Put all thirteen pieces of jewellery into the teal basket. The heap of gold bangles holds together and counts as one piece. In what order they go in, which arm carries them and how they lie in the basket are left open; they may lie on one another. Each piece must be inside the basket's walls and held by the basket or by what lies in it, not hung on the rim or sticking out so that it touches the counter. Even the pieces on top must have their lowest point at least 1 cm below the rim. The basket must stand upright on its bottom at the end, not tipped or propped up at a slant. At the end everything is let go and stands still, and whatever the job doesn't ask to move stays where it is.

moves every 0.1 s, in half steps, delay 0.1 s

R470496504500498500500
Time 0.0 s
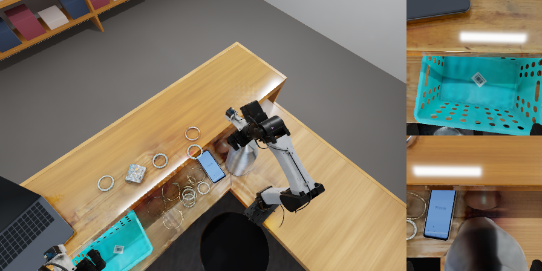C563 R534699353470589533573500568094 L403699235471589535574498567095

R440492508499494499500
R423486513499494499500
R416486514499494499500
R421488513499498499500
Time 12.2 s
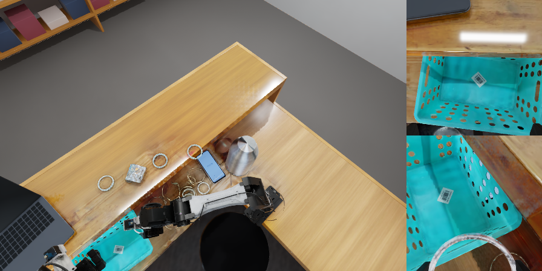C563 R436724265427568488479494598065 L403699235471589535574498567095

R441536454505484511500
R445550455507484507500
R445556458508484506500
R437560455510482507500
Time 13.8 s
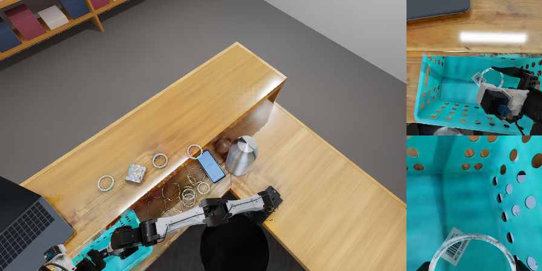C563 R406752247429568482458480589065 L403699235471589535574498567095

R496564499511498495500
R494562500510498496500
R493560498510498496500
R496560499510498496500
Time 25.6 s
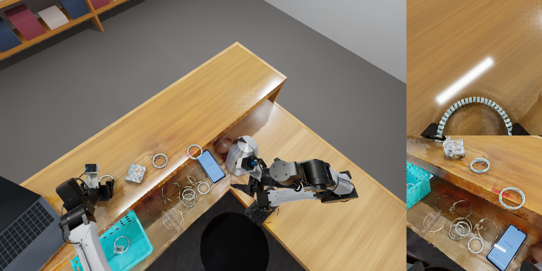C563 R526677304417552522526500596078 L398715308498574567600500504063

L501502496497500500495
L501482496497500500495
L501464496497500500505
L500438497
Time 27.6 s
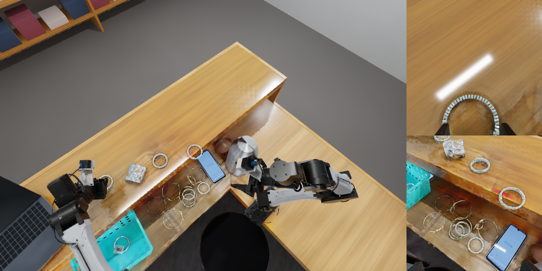C563 R526677304417552522526500596078 L398705307498576565600499505043

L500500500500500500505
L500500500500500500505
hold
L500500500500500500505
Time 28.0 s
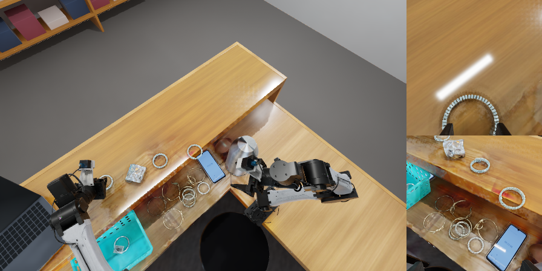C563 R526677304417552522526500596078 L398705307498576565600499505037

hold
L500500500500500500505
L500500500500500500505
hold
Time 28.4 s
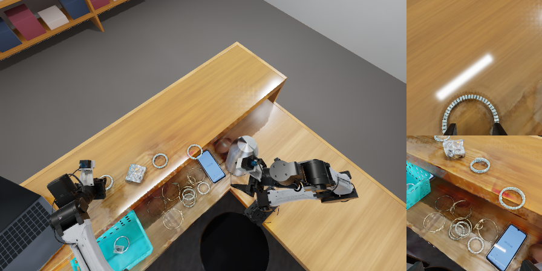C563 R526677304417552522526500596078 L398705307498576565600499505031

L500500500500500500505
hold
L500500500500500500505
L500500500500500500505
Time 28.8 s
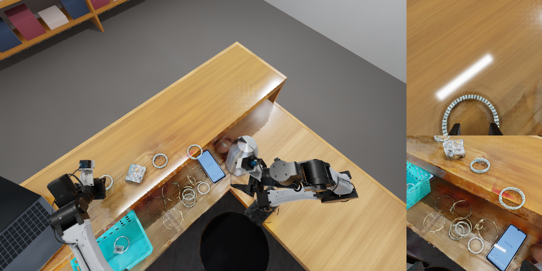C563 R526677304417552522526500596078 L398705307498576565600499505025

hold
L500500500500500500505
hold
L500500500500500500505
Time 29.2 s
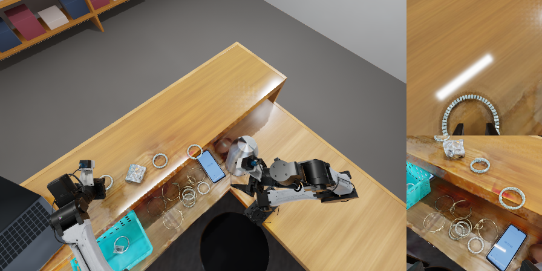C563 R526677304417552522526500596078 L398705307498576565600499505019

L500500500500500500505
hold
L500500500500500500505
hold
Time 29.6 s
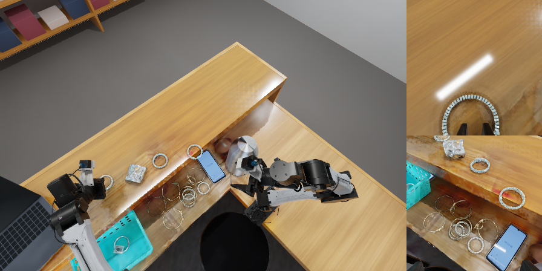C563 R526677304417552522526500596078 L398705307498576565600499505013

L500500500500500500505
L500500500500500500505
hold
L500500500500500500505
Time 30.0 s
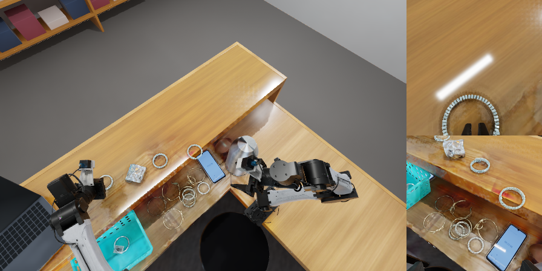C563 R526677304417552522526500596078 L398705307498576565600499505007

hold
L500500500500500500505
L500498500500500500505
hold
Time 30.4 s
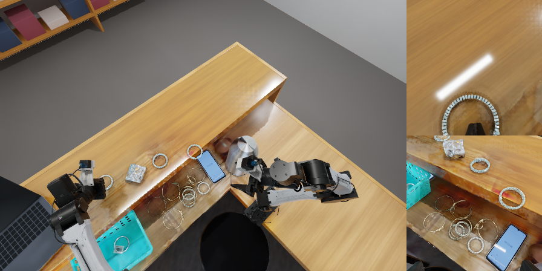C563 R526677304417552522526500596078 L398705307498576565600499505001

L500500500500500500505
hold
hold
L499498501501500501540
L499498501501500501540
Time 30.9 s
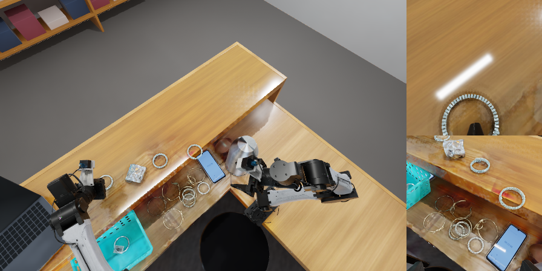C563 R526677304417552522526500596078 L398705307498576565600499505008

L499498501501500501540
L499498501501500501540
L499498501501500501540
L499498501501500501523
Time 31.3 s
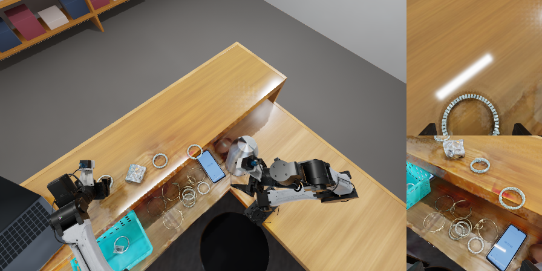C563 R526677304417552522526500596078 L398705307498576565600499505073

L499498501500500500508
hold
hold
hold
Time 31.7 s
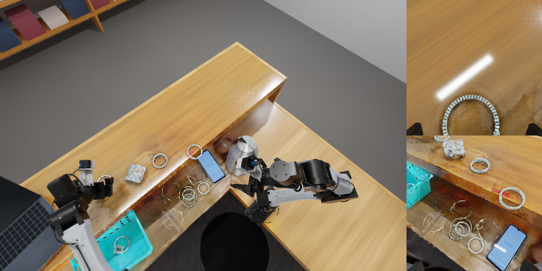C563 R526677304417552522526500596078 L398705307498576565600499505088

hold
L499526504503500500500
L496552507503502500500
L496562507
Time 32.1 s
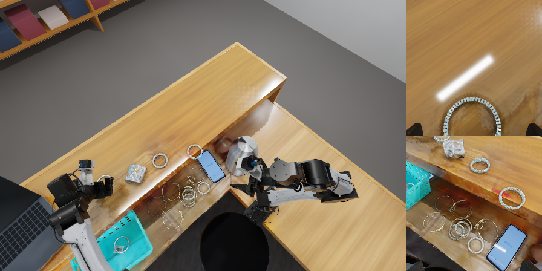C563 R526677304417552522526500596078 L398708307498576564600499505088

L494532508510502504500
L496502507514502506500
L501506499508500503500
L504504496506500500495
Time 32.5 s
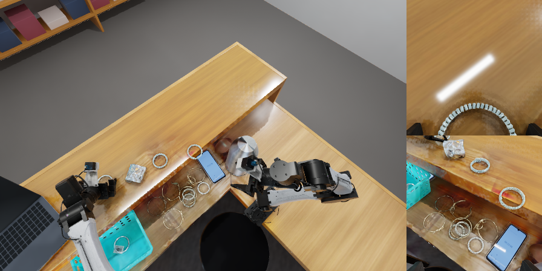C563 R526677304417552522526500596078 L396716309497575566600500504088

L507504493503500497495
L507504490500500497490
L506504489497500497490
L507504487497500497490
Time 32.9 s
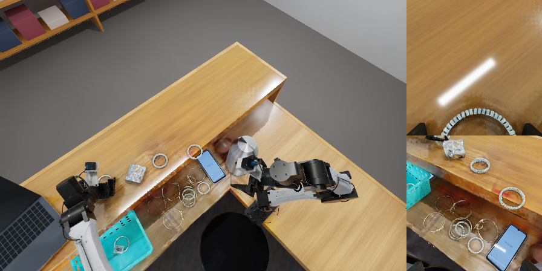C563 R526677304417552522526500596078 L396716310497573568600501504079

L506504486497500497490
L507504487497500497490
L509504489497500497490
L509504492497500497490
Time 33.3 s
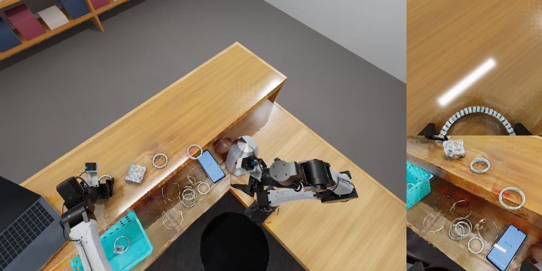C563 R526677304417552522526500596078 L397716309497573568600501504065

L504504493497500497490
L503504494497500497490
L503504497497500497495
L504504496497500497495
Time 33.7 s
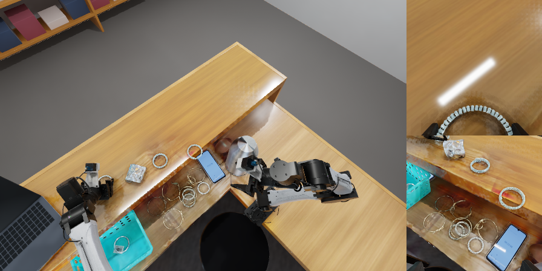C563 R526677304417552522526500596078 L397716309497573568600501504061

L503484497497500497495
L503464497499500499505
L501438501
L494422511
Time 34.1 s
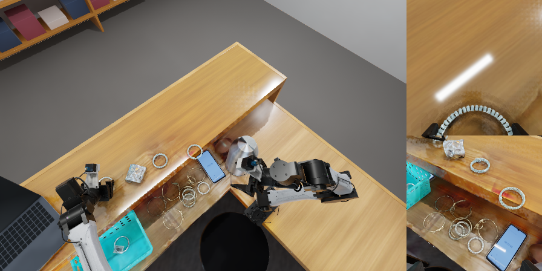C563 R526677304417552522526500596078 L398713307498576565600499504061

L490442515
L493474513
L494502511
L490504515
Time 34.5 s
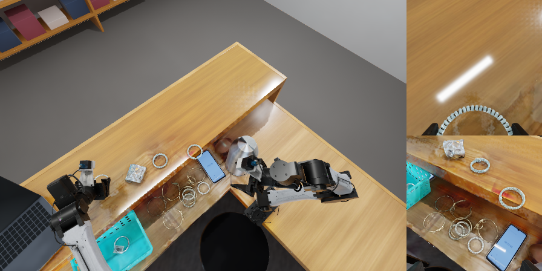C563 R526677304417552522526500596078 L399705306498576566600499504061

L484498521506500503500
L484494524508500503500
L487490521510500504500
L491488517508500503500
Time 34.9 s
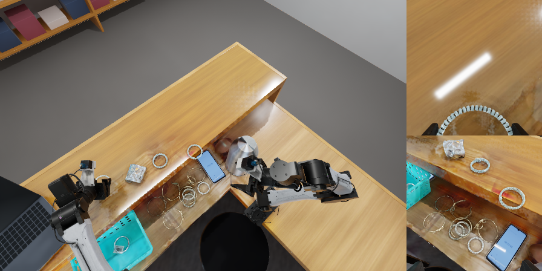C563 R526677304417552522526500596078 L398707307499577564600498504061

L493484513507500504500
L497488508506500503500
L497492506
hold
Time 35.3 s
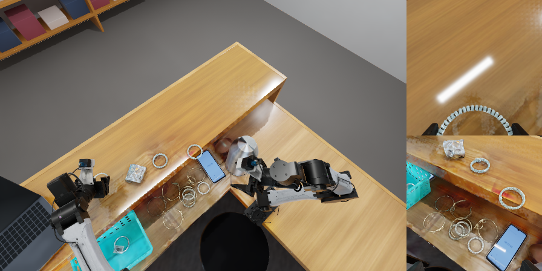C563 R526677304417552522526500596078 L397705308498575567600500504061

hold
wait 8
L514488475500504500500
L526474452501508501500
L532464444503508503500
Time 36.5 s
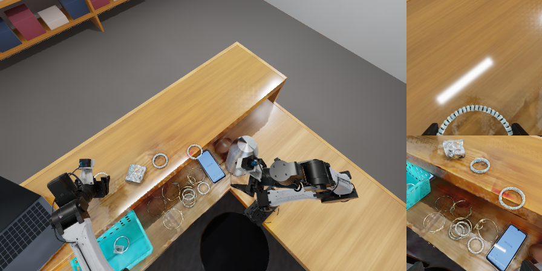C563 R526677304417552522526500596078 L398706308499575566600498503061

L536452428508510509500
L541454419511512509500
L545472412510512510500
L528474440510510510500
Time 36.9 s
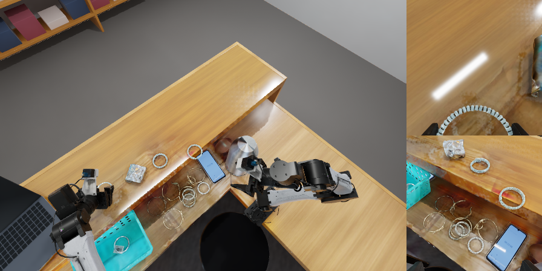C563 R526677304417552522526500596078 L404705297502575566600497500061

L528480445510510510500
L528488442511510509500
L538500424508512509500
L529488441510510510500
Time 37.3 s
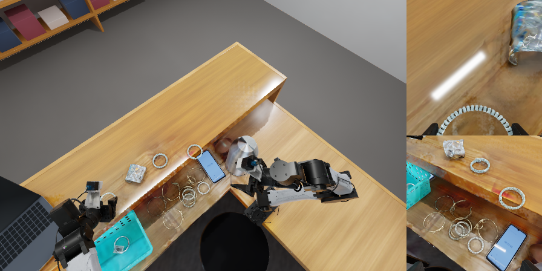C563 R526677304417552522526500596078 L410706287504575566600498497061

L530480445511510511500
L532488441513512510500
L538504424508512509500
L529498441507510507500
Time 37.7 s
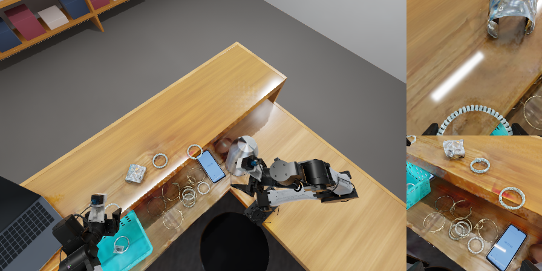C563 R526677304417552522526500596078 L415706277505573568600500493061

L530498445508512509500
L533510440507512507500
L541528424504512504500
L532514444506512506500
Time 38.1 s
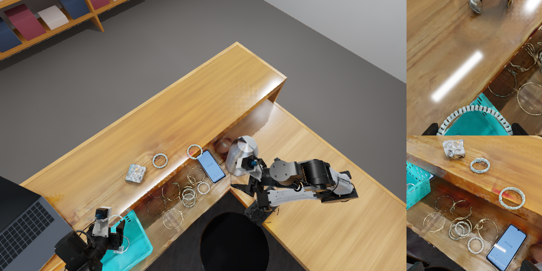C563 R526677304417552522526500596078 L419709267506572569600501490061

L523526455506514506500
L518548461504514504500
L516574454503514503500
L512548469504512504500
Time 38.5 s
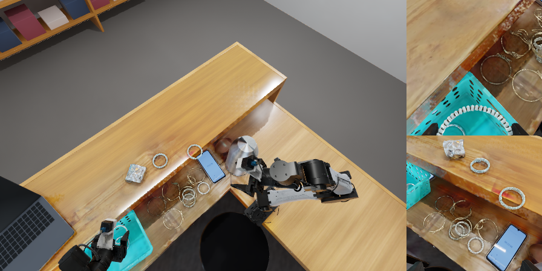C563 R526677304417552522526500596078 L422716259509571569599501487061

L503542483507514507500
L494546494510514510500
L493572490508514506500
L496554493507512504500
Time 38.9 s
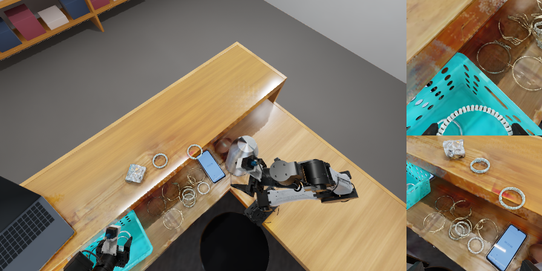C563 R526677304417552522526500596078 L423726256511571569599501483061

L493552504508512506500
L490556513508512506500
L487574513508510503500
L484582515507508502500
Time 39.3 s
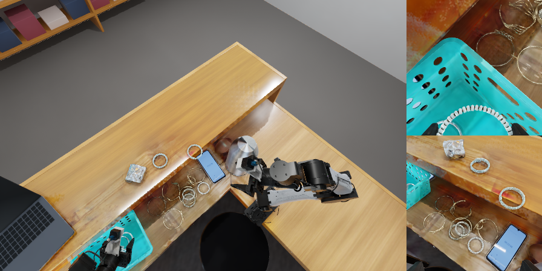C563 R526677304417552522526500596078 L422737256514571569598500479061

L481578521511508503500
L486554522511508506500
L486550522513508504500
L486546522513506504500
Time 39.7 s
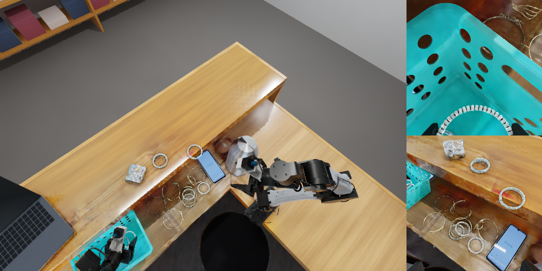C563 R526677304417552522526500596078 L420750258517570569597498477061

L491538517511506503500
L496538513508504503500
L496530513510504502500
L497534511508504500500
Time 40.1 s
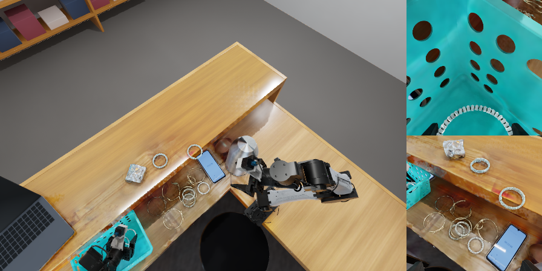C563 R526677304417552522526500596078 L418757260518568571597499476061

L500534508507504499500
L501526507507504499500
L501518504506504500500
L503516503506504500500
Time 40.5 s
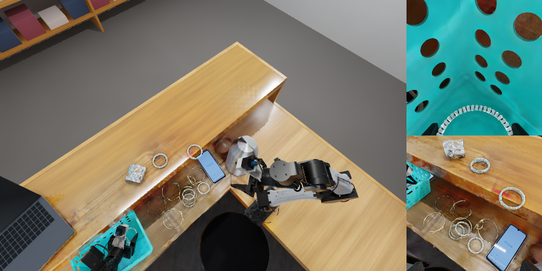C563 R526677304417552522526500596078 L417763262519567572597499475061

L504514501
L508518500503504497500
L508518500504502496500
L510516499503502494500
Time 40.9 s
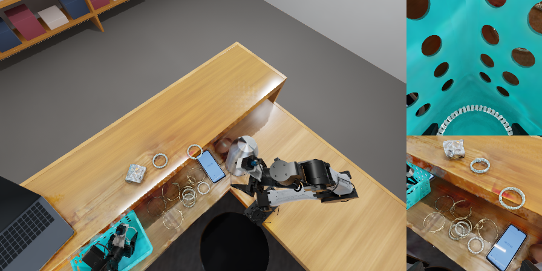C563 R526677304417552522526500596078 L416765263519566573597500475061

L510510499501502496514
L509506497501502496514
L509506494500502497510
L510506493
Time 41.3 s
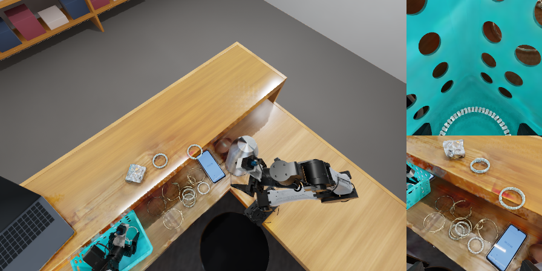C563 R526677304417552522526500596078 L416766263519565574597501475074

L510506493
L510506493
L507504496
L504502496
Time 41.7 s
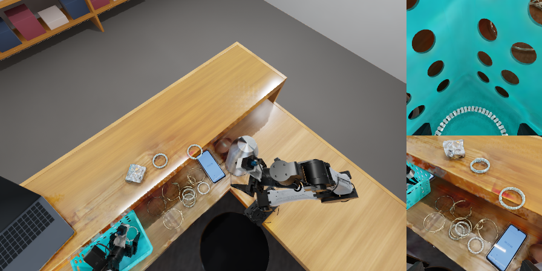C563 R526677304417552522526500596078 L417767263520565574597500474074

hold
hold
hold
L502484493497500500500
L503466489494500500500
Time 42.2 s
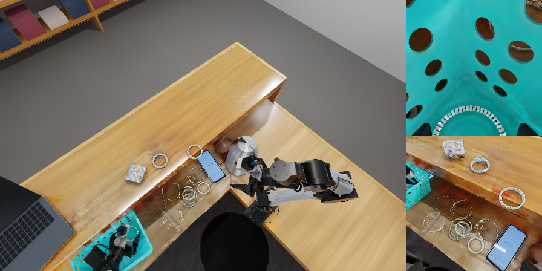C563 R526677304417552522526500596078 L418767262520565574597499474074

L503444486494498503500
L499424487496498507500
L497418486494498508500
L499422482493496507500
